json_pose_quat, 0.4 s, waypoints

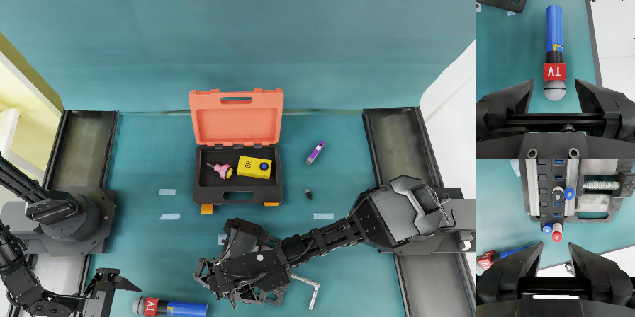R -170 19 134, 1 -2 -100, -34 -94 2, 34. L -219 256 79, -5 -64 -77, -100 8 0, 60. Camera -202 -7 873, 42 1 -91, 0 -100 -2
{"right": {"position": [-0.170, 0.019, 0.134], "rotation": [0.009, 0.985, -0.170, 0.009], "gripper": 0.034}, "left": {"position": [-0.219, 0.256, 0.079], "rotation": [0.250, 0.639, -0.690, 0.230], "gripper": 0.060}}

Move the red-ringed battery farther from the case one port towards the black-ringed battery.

{"right": {"position": [-0.170, 0.017, 0.104], "rotation": [0.018, 0.986, -0.165, 0.003]}, "left": {"position": [-0.219, 0.256, 0.080], "gripper": 0.062}}
